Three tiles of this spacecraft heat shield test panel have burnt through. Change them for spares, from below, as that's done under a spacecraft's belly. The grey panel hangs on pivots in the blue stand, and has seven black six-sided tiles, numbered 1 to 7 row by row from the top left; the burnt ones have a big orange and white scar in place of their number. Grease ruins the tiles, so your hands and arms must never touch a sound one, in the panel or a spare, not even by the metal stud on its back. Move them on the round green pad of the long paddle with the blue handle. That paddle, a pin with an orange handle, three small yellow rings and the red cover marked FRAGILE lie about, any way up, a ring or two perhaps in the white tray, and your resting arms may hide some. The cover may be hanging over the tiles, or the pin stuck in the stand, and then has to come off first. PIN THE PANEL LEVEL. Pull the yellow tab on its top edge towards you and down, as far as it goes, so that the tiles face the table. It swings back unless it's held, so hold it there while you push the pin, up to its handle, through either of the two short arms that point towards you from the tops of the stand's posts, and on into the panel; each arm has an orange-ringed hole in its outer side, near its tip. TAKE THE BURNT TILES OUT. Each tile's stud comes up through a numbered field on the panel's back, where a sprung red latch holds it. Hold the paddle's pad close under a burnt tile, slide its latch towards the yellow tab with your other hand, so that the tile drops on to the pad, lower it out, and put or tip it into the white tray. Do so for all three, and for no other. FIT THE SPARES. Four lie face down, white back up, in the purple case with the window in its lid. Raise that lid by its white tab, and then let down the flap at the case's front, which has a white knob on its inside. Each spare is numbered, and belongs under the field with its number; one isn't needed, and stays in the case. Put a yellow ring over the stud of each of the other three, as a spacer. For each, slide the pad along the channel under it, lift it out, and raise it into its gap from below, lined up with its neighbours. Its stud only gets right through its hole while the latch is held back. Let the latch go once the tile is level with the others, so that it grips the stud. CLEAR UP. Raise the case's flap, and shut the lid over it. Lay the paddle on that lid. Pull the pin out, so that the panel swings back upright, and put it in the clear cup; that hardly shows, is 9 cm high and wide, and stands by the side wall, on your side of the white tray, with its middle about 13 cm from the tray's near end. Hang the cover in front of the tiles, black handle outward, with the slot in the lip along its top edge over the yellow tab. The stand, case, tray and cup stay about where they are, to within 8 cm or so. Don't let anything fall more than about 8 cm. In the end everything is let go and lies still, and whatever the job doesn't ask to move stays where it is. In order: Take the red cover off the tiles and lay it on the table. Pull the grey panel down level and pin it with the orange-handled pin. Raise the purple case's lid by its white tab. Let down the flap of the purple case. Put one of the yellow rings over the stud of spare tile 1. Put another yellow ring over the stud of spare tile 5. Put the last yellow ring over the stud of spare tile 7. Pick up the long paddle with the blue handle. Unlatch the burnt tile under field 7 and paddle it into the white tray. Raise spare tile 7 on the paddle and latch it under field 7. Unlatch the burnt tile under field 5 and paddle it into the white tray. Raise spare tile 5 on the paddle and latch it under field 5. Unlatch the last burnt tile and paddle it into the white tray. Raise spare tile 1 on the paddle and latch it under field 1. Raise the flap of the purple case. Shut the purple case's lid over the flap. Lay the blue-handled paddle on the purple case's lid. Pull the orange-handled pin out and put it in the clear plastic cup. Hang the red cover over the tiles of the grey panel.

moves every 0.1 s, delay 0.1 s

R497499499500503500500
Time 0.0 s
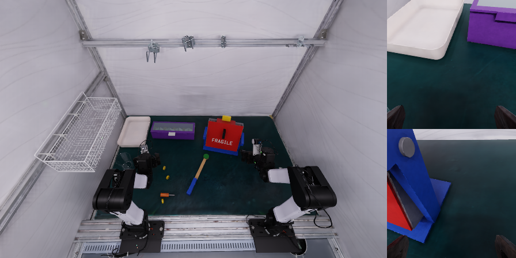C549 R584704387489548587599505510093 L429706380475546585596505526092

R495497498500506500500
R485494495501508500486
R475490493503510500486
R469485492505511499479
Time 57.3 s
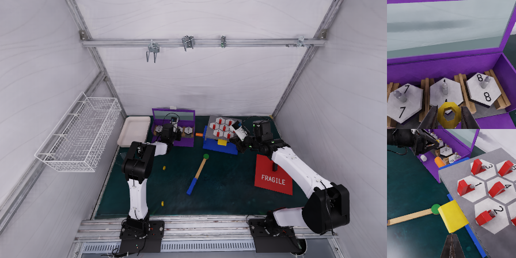C549 R548667377442560555567497574000 L474697425521541589597500477022

hold
hold
L500502499
L500502499
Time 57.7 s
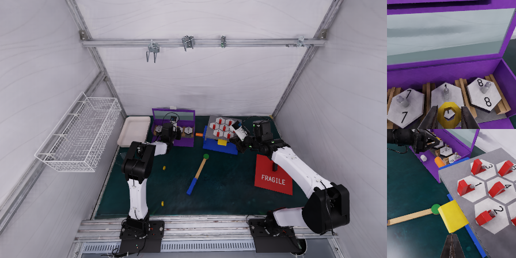C549 R548667377442560555567497574000 L473695426521539590597500477022

L500502499
L500502499
L500502499
L500502499
L500502499
L500502499
L501503504
L501505509500500500500
L502506517501499500500
L502508522
L502507523502499500500
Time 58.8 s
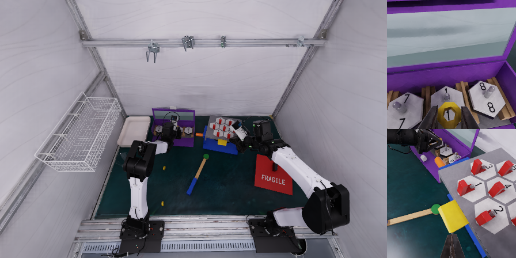C549 R548667377442560555567497574000 L474697430521539590597500477022

L500506521
L500507513
L500507508
L500508503499500500500
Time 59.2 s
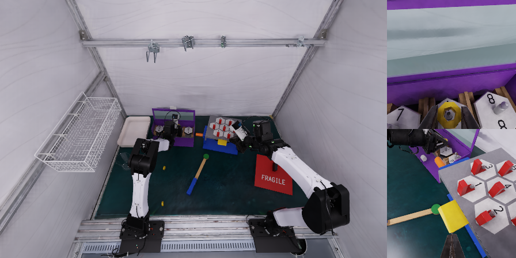C549 R548667377442560555567497574000 L474700436521538590598500478022

L500508502
L500508502499500500500
L501509502
L501509501499500501500
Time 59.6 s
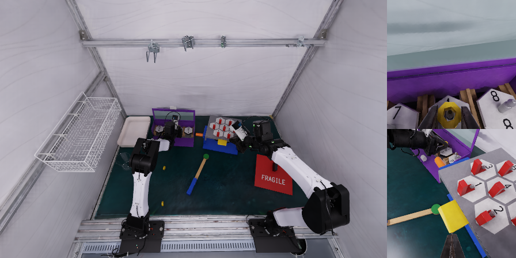C549 R548667377442560555567497574000 L474703436520540590598500478022

L501508500
L501505501
L501504502
L501503503
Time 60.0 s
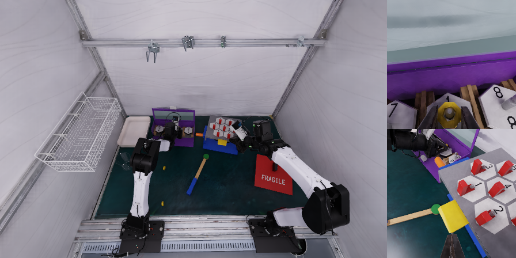C549 R548667377442560555567497574000 L474706436520541589598500478022

L501503503500500500500
L501501502
L501498502
L501498501501500500515
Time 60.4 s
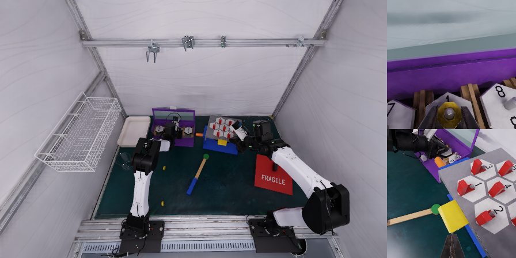C549 R548667377442560555567497574000 L474707436520542589598500478022

L501499501501500500515
L501498501500500500510
L501498502
hold
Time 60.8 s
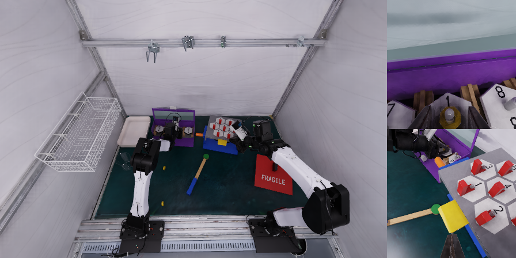C549 R548667377442560555567497574000 L474707437520541589598500478036

hold
L501498496500500500500
L502492493
L502482488501500499500
L501472482502500499500
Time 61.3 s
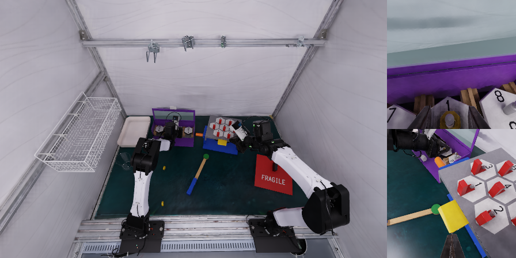C549 R548667377442560555567497574000 L474706437520541589598500478036

L498466472502500498500
L497459466502499497500
L494466466497496494500
L491478468493493491500
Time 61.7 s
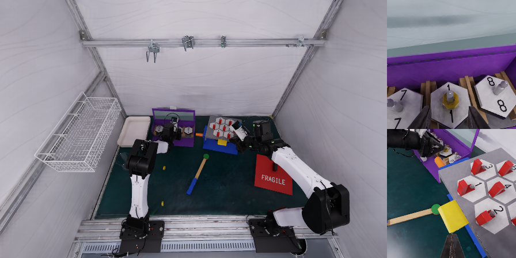C549 R548667377442560555567497574000 L473701429520542588598500478036

L489493470487490488500
L487504469482488486500
L486508468480486484500
L486507467479486483500
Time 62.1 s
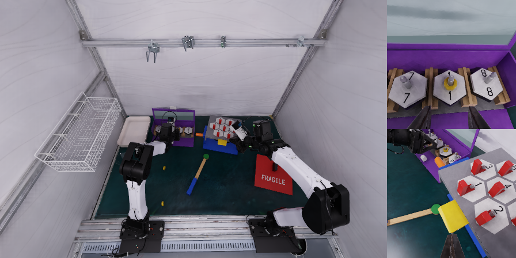C549 R548667377442560555567497574000 L471699422519550585598488485036

L484506465479485483500
L483505465479484483500
L484506464479484483500
L486507462479484483500
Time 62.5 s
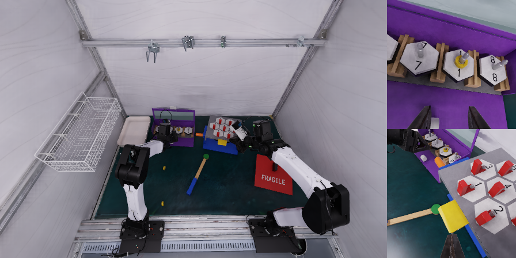C549 R548667377442560555567497574000 L466701415515563576596473503036

L487507461479484483500
L488506461479484483500
L488505460479484484505
L489504460479483484505
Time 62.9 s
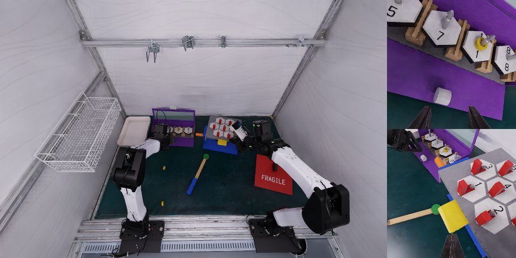C549 R548667377442560555567497574000 L462703408515574565590462523038

L490502460479483484500
L491500460480483484500
L492498461480483484500
L492496462480482485500
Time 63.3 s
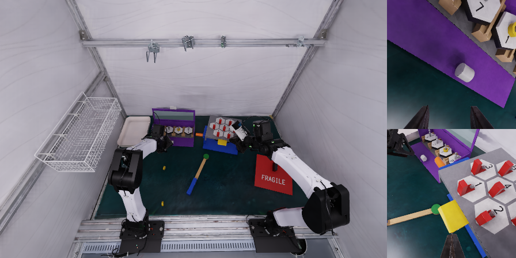C549 R548667377442560555567497574000 L458707398516584552579458544041

L494495462480482485500
L494493463481482485500
L495492463481482485500
L495491463481482486500
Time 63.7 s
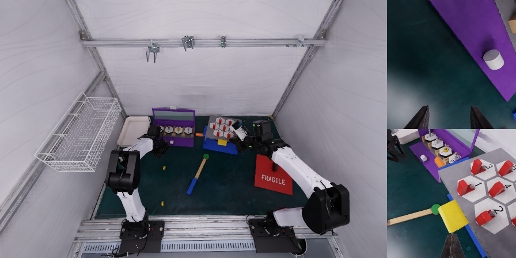C549 R548667377442560555567497574000 L455709390520590538565459564041

L496491463480482486500
L497490462480482486500
L498490462480482486500
L498490461479482486500
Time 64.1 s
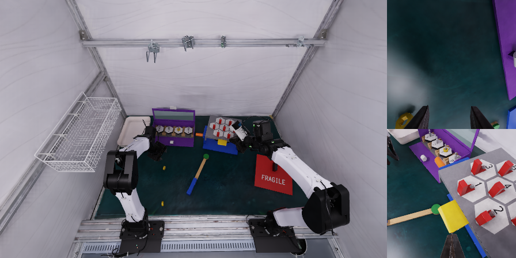C549 R548667377442560555567497574000 L453709382525594525548466581041

L499489461479482486500
L500489463480483487500
L502489469484486490500
L504491472485489492500
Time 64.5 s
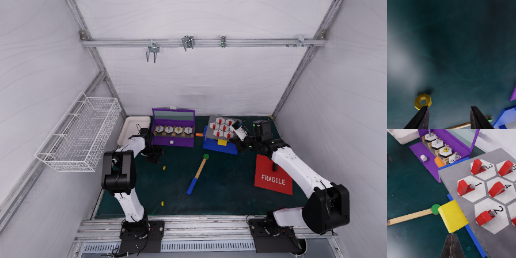C549 R548667377442560555567497574000 L450709375533593514531476592041

L504493474486490493500
L503494476487491493500
L502494479489492494500
L503497483491495496500
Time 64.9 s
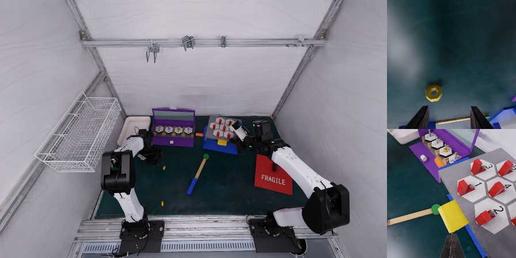C549 R548667377442560555567497574000 L450709371537593508523483596041

L505501485492498498500
L506504487492499498500
L506506487492500499500
L505505488492500499500
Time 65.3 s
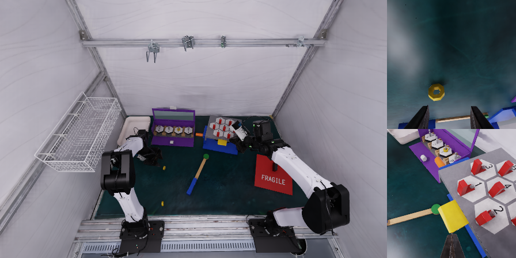C549 R548667377442560555567497574000 L450710370538592507521485597041

L504502488493499499500
L504499489494499499500
L504499488494499499500
L504499488494499499500
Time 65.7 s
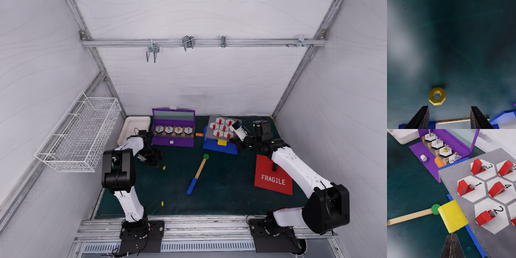C549 R548667377442560555567497574000 L450711370538592505521486597041

L504499488494499499500
L504499489495499499500
L503499491496499499500
L502499494
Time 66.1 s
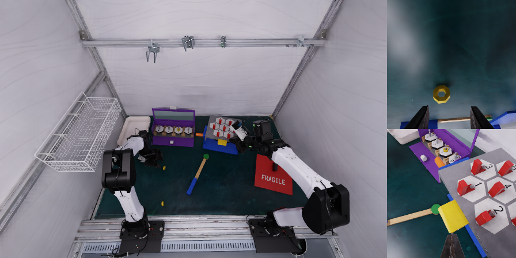C549 R548667377442560555567497574000 L451711368538592502521489597041

L501499496
L501499498
hold
hold
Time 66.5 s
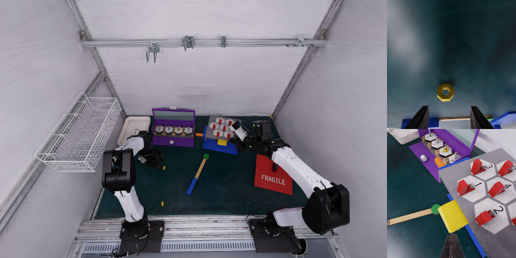C549 R548667377442560555567497574000 L451711367539592501520491598041

hold
L503504498499502500500
L507508497497503500500
L510516495495504500500
L511524494492504500500
L509525495492504500500
L506522497493503500500
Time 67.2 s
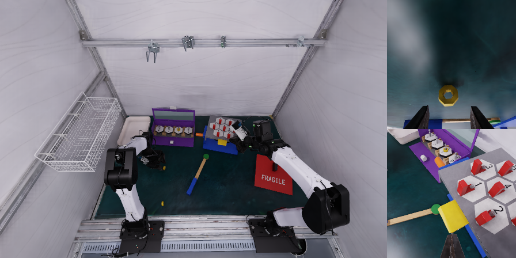C549 R548667377442560555567497574000 L455715365539592494524496597041

L503512501497502500500
L501506504
L500502505501500500495
L499502505501500500495
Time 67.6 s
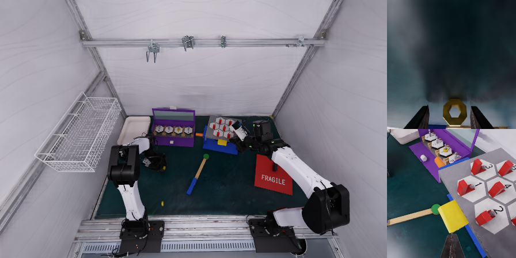C549 R548667377442560555567497574000 L456719364539591489525501597040

L499502504500500500492
L499502505501500500492
L499503504500500500492
L499503502500500500492
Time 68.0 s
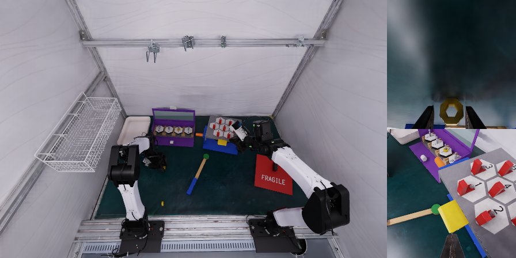C549 R548667377442560555567497574000 L456718365539592490525500597031

L500502501500500500492
L499500501501500500492
L499500501501500500492
L500500501501500500495
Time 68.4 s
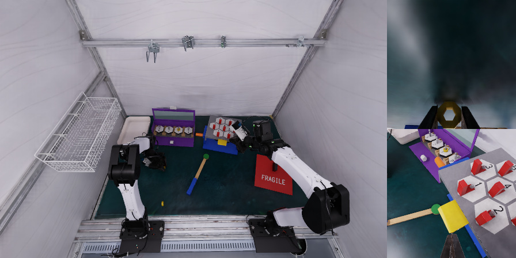C549 R548667377442560555567497574000 L456719365539591489525501597022

L500500500500501500495
L500494501503501501506
L499488501505501501500
L497478504510502502500
L495469506515503503500
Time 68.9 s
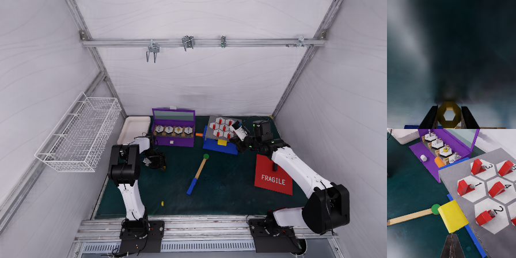C549 R548667377442560555567497574000 L456718366539592490525499597022

L491472512519507507500
L488481517520510511500
L485492522519512514500
L484497524519513516500
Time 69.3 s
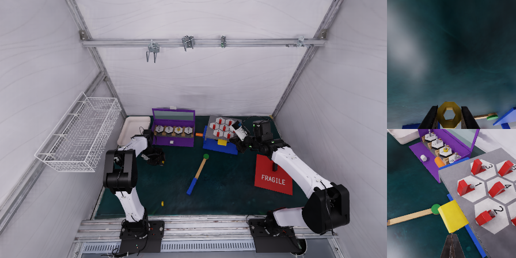C549 R548667377442560555567497574000 L454710370535594505531483594022

L484495527521514517500
L483493529522515518500
L483490531523515518500
L483488532523515518500
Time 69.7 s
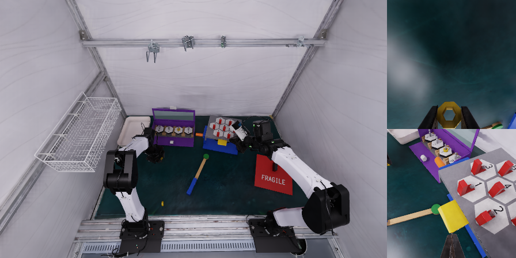C549 R548667377442560555567497574000 L451711377524596517545474585022

L483486533524514519500
L483485534524514519500
L484483535524514520500
L484480537525514520500
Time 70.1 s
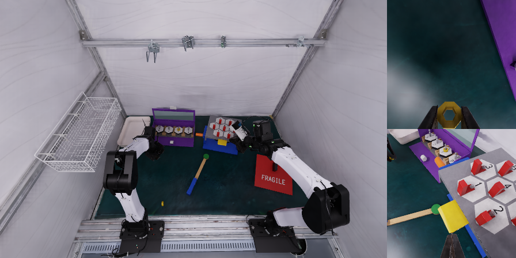C549 R548667377442560555567497574000 L448710385514594532560466573022

L485479537525514520500
L485477537525514520500
L486475538525513521500
L486473539525513521500
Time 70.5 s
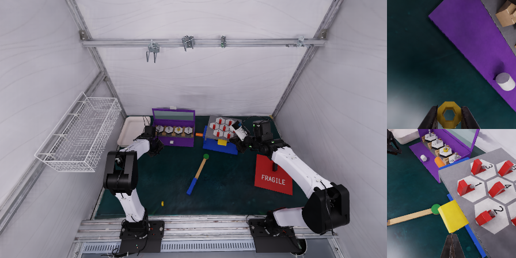C549 R548667377442560555567497574000 L445708394506588547574464557022

L487472538525513522500
L486473538525512522500
L486473537525512522500
L487474537524511522500
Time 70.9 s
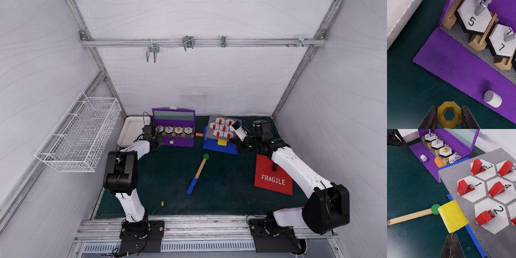C549 R548667377442560555567497574000 L442703403499577563586468540022

L488475536524511522500
L489477535523511522500
L491477534523511522500
L492475534524511522500
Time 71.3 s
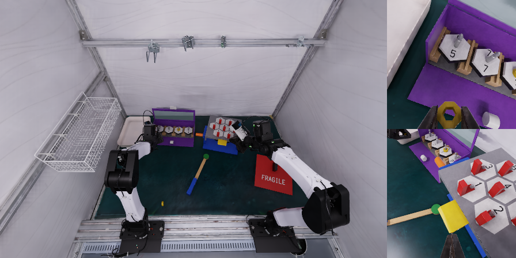C549 R548667377442560555567497574000 L441699412497564577595478523022

L492473532524510522500
L491473530523509522500
L491477522519505516500
L491483520515503512500
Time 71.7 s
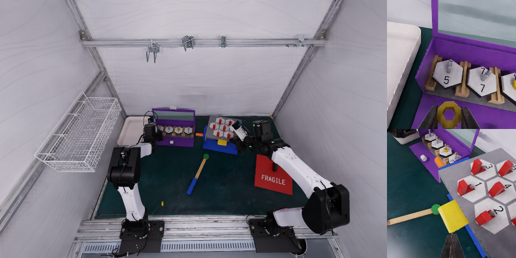C549 R548667377442560555567497574000 L441696420497549587599492508022

L493488519512501508500
L493491519509501507500
L494489518509500505500
L494484517509500504500
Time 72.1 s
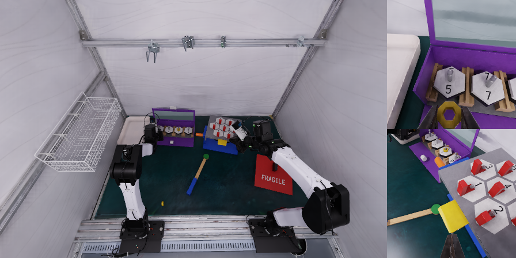C549 R548667377442560555567497574000 L440698423496545589600498505022

L495483516509499503500
L496486515508499502500
L496489515507498501500
L496490514506498501500
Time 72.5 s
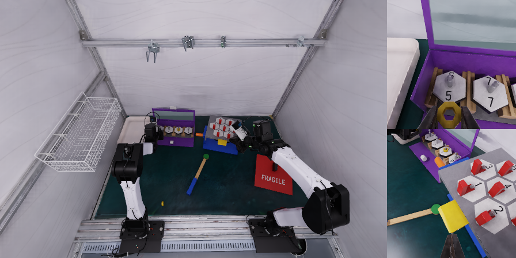C549 R548667377442560555567497574000 L440699426496544590600499504022

L496488512506498501500
L497486509506499501500
L497486507506499501500
L496487507506499501500
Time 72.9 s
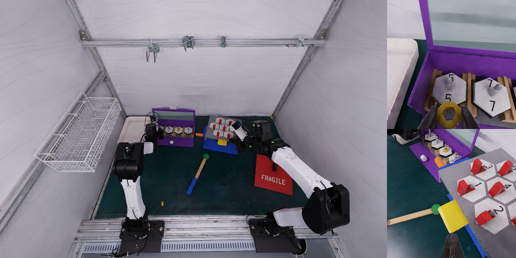C549 R548667377442560555567497574000 L440699428496544590600499504022

L496487507506498501500
L496487507506498501500
L497487507506499501500
L497489505505499501500
L497493503503499501500
L497497501
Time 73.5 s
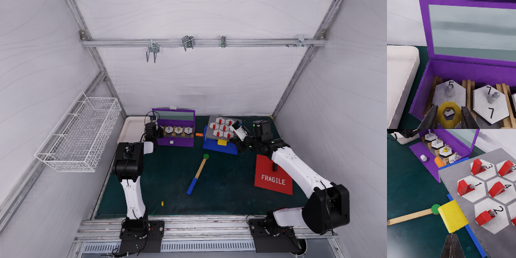C549 R548667377442560555567497574000 L440696429496540592600499505022

L498500500
hold
hold
hold
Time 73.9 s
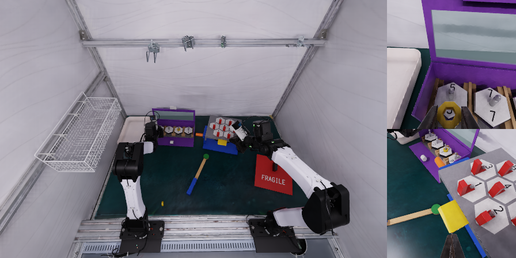C549 R548667377442560555567497574000 L439696429495539592600500505022

hold
L499502506
L499504512500500500500
L498507519501500500500
L498510522
L499511521500500500500
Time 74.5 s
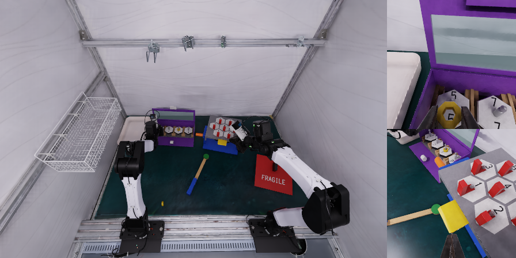C549 R548667377442560555567497574000 L439697434495538592600500506022

L500510518
L501510509
L501512503
L501514500497500499500
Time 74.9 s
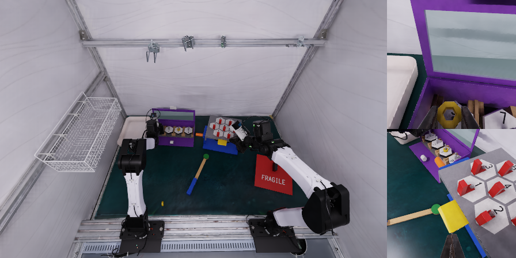C549 R548667377442560555567497574000 L438700440494537593600500506022

L501514500
L501513500497500499500
L501512499
L501512499
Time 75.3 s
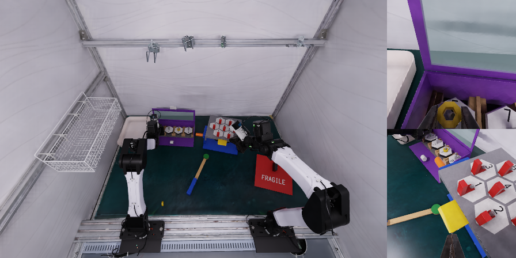C549 R548667377442560555567497574000 L438703440494539592600500506022

L501512499
L501510500
L501511500497500499500
L501512499497500499500
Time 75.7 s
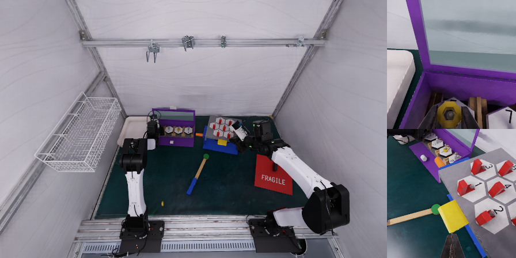C549 R548667377442560555567497574000 L438704440494538592600500506022

L501512497496500499500
L501513496496500499515
L501513496496500499515
L501512496496500499510
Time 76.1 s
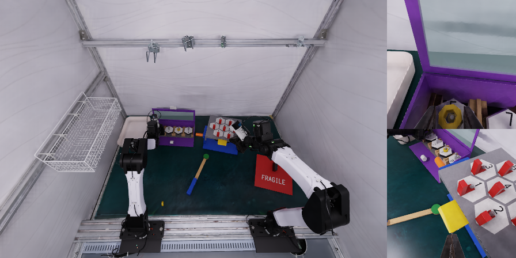C549 R548667377442560555567497574000 L438704441494538592600500506031

L501509497497500499500
L501505497
L501503498
L501497496
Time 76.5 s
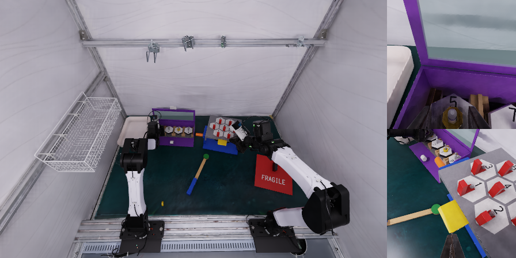C549 R548667377442560555567497574000 L438706440494540591600500506036

L501490494500500500500
L500480489502500500500
L500468484503500500500
L500459475504500501500
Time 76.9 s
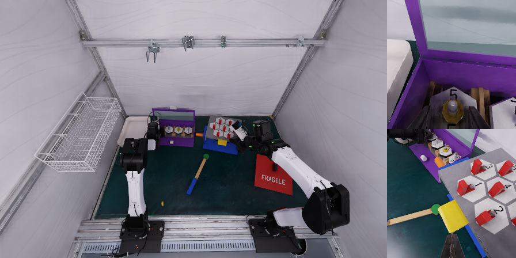C549 R548667377442560555567497574000 L438708438494543590600500506036

L499452469504501502500
L504462465500503504500
L510474464495506507500
L515487462489509511500
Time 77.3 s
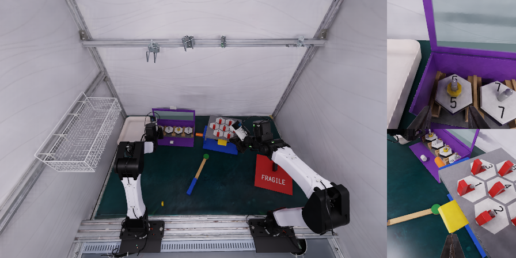C549 R548667377442560555567497574000 L438700428494544590600502505036

L519497458485511514500
L517497468489510511500
L518498466488511512500
L516499462487511513500
